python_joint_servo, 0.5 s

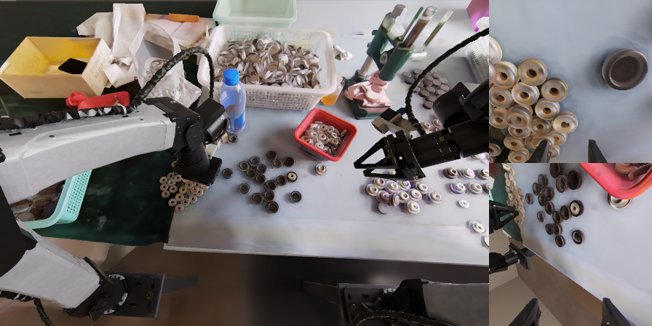R joints -11 93 71 -79 -44 -15, 264 -242 150, -1 71 -71, 0 -71 -71, 52. L joints -34 105 72 -57 0 -19, 270 130 43, -1 0 -100, -26 -96 0, 32. Camera 55 2 550, 47 4 -88, 4 -100 -2
right.servo_j([-0.188, 1.632, 1.247, -1.386, -0.760, -0.270])
right.gripper.move(0.052)
left.servo_j([-0.589, 1.834, 1.250, -0.992, 0.002, -0.323])
left.gripper.move(0.032)

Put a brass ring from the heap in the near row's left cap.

left.servo_j([-0.578, 1.858, 1.218, -0.940, 0.001, -0.308])
